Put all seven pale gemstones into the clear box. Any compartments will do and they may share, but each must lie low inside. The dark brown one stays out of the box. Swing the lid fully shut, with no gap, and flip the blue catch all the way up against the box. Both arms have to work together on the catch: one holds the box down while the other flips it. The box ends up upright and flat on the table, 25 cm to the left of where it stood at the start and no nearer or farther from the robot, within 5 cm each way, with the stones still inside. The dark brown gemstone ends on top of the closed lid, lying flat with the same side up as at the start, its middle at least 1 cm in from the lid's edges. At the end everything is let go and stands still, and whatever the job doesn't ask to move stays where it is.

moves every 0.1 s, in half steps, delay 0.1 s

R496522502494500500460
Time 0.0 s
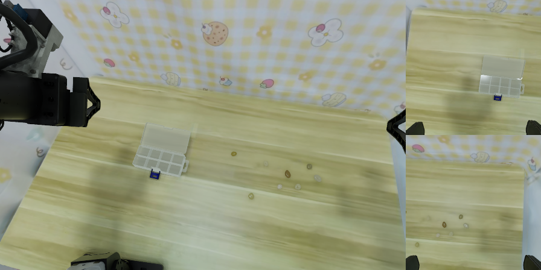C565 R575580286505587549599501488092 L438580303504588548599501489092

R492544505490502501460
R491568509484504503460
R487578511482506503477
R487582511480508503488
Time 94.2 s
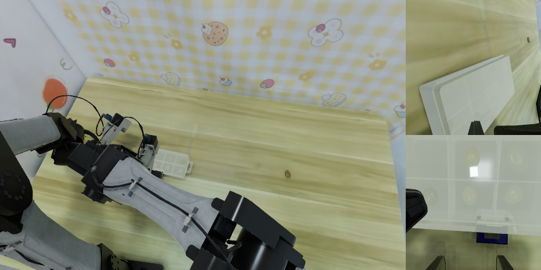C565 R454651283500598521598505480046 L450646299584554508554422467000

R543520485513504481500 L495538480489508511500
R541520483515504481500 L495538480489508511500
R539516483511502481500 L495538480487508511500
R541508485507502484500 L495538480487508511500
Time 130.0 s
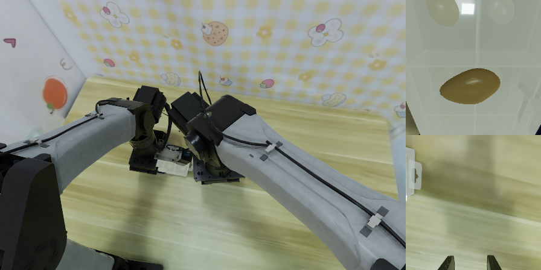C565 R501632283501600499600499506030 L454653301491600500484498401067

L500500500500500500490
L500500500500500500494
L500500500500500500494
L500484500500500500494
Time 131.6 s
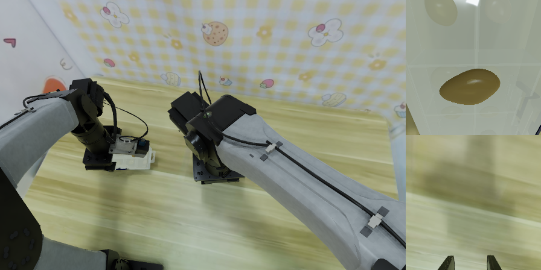C565 R501632283501600499600499506030 L426647301492600495503496400067

L405484522506494500500
L403484520506494500500
L403484520506494502500
L403484520506494502500
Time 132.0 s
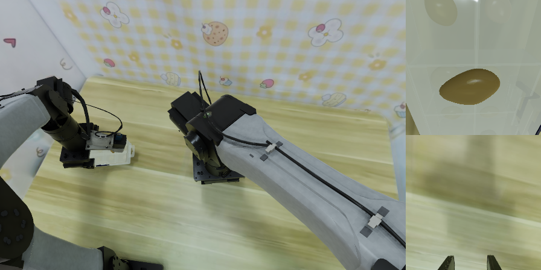C565 R501632283501600499600499506030 L411647303492600496510497401067

L407484518504492500500
L413484516504492500500
L435484514506496502500
L449496513
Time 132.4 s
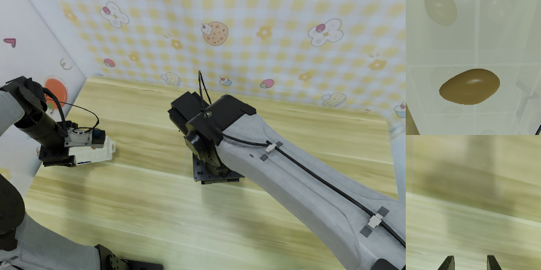C565 R501632283501600499600499506030 L398647304493600495517496402067

L459504513504500502500
L459510513
L459506513
L465498514506500502500
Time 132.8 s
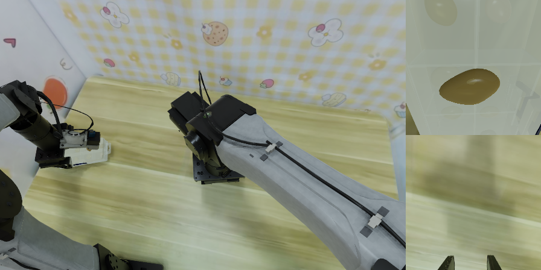C565 R501632283501600499600499506030 L395650304494600493518495402067

L471496514508500501500
L475498514508500503500
L479500511506500502500
L484506505
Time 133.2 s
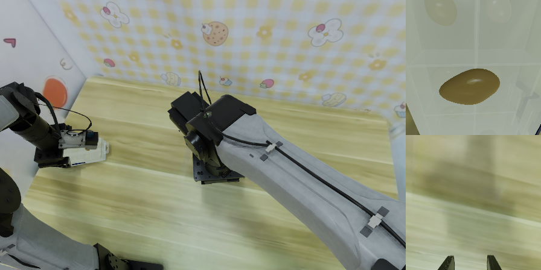C565 R501632283501600499600499506030 L392652305493600495518497402067

L486512503
L486506503
L488502499
L490500497
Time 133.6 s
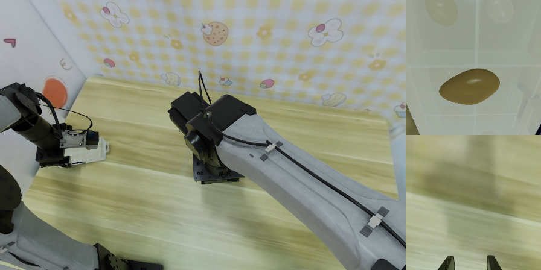C565 R501632283501600499600499506030 L392653306492600496518497402067

L490500497
L490500497
L490500497
L492500499
hold
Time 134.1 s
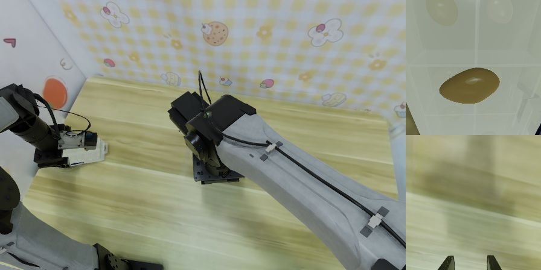C565 R501632283501600499600499506030 L391653305492600496518497402067

hold
hold
L500500502502500500526
L500500502502500500526
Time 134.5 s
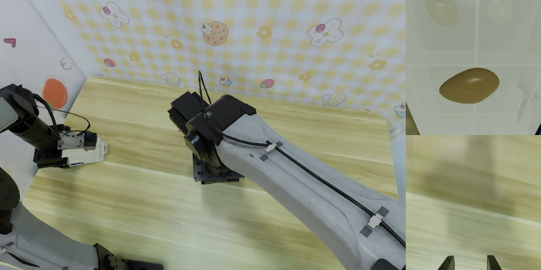C565 R501632283501600499600499506030 L390653305492600496518497402071

L500500502502500500515
hold
hold
hold
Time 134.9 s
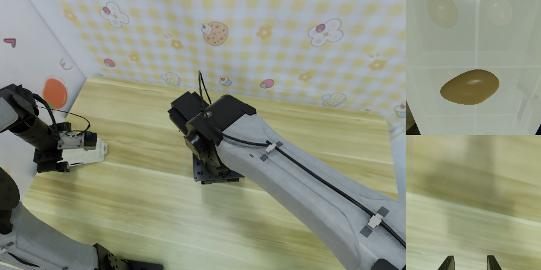C565 R501632283501600499600499506030 L391653305493600496518498402091

L498480500
L498462500
L498426502
L495392508
L487386519511500507500
L482386527517500511500
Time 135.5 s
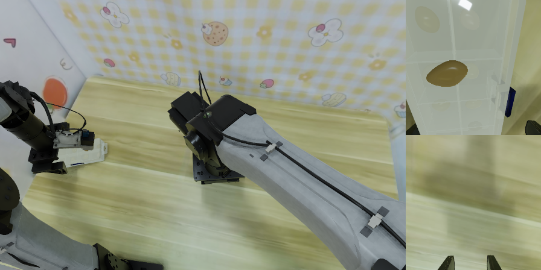C565 R501632283501600499600499506030 L393648302498599489517490402091

L482412525517500511500
L481436521515498511500
L483454517513498509500
L483456517513498509500
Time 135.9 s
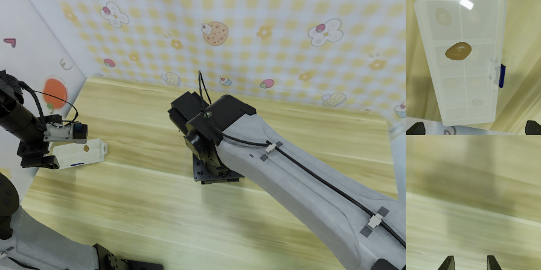C565 R501632283501600499600499506030 L392640303497600491517491402091

L483456517513498509500
L483456517515498509500
L483460517513498509500
L485468511511498507500
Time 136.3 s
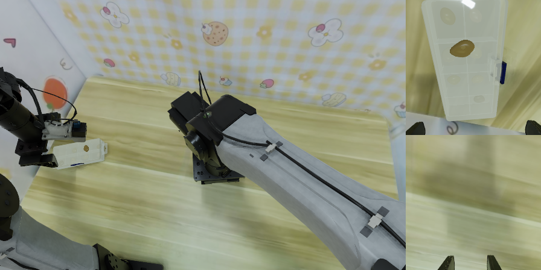C565 R501632283501600499600499506030 L392638304496600493517493402091

L488482505506498506500
L490488501504498504500
L492492499
L494496498
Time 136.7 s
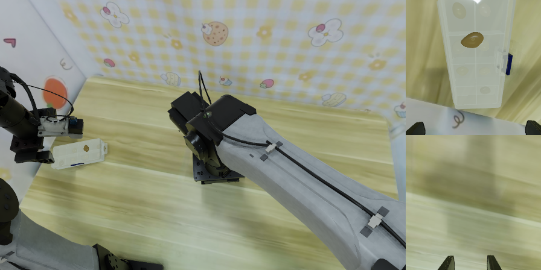C565 R501632283501600499600499506030 L391635306494600496517497401091

L496500496
L496500496
L496500496
L496500496
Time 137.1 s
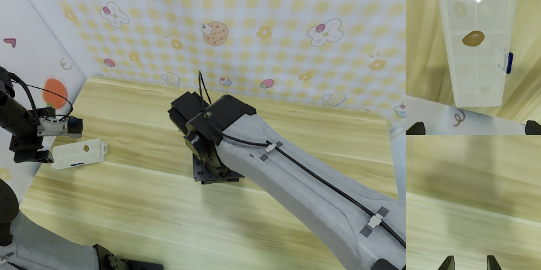C565 R501632283501600499600499506030 L391635306493600497517498401091

L496502496
L496502496
L498502496
L498502498
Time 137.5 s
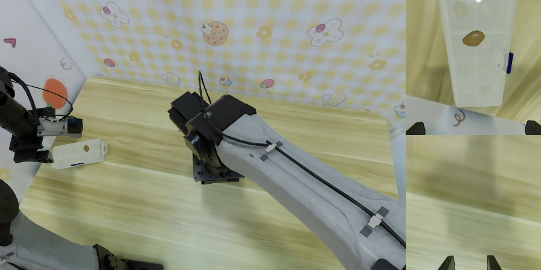C565 R501632283501600499600499506030 L391635306493600497517498401091

L498502496
L498502498
hold
hold
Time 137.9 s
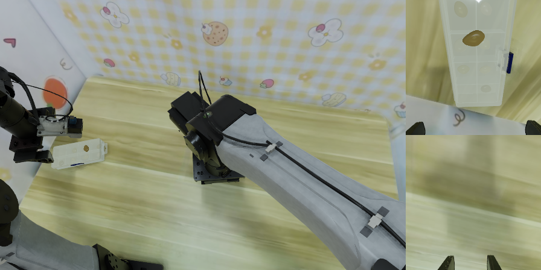C565 R501632283501600499600499506030 L391635306493600497517498401091

done
